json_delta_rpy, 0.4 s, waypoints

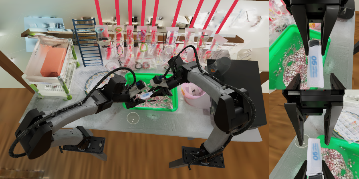R 251 -14 168, -34 78 -52, 92 39 -1, 25. L 229 36 162, 34 -78 -53, -91 -41 2, 51. Camera -125 49 871, 48 3 -87, 10 -99 2

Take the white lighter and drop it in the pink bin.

{"right": {"position": {"x": 26.4, "y": -57.2, "z": 16.2}, "rotation": {"roll": -5.8, "pitch": 0.6, "yaw": -10.1}, "grip": 0.21}, "left": {"position": {"x": -25.1, "y": 56.4, "z": 37.6}, "rotation": {"roll": 0.0, "pitch": 0.0, "yaw": -0.3}, "grip": 0.56}}
